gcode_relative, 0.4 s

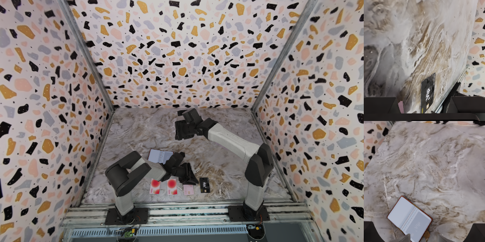R 348 43 183, 48 50 -72, 43 -85 -30, 42. L 148 -45 29, 2 -82 -58, 3 -58 82, 22. Camera -133 61 883, 66 -4 -75, -3 -100 3

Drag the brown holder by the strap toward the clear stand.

T1 G91 G1 X0.0 Y-1.0 Z-1.9 A-0.3 B0.3 C0.0 S41.8
T2 G91 G1 X12.6 Y85.3 Z44.2 A-0.5 B-0.1 C7.1 S22.3
